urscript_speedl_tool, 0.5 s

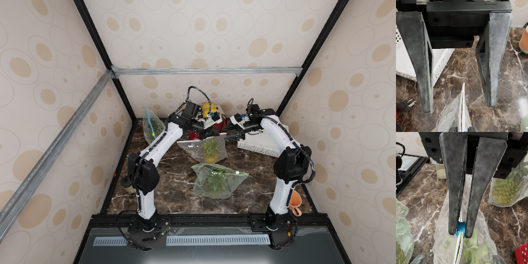R 143 598 488, -94 31 -14, -17 -6 98, 51. L 98 591 483, 87 50 4, 5 0 -100, 7. Camera 886, 0 77 64, 100 0 0

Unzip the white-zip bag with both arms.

speedl(in_tool([0.003, 0.000, 0.000, -0.01, 0.00, -0.02]), a=5) # right
rq_move(240) # right
speedl(in_tool([-0.003, -0.002, -0.002, 0.01, 0.00, -0.01]), a=5) # left
rq_move(241) # left
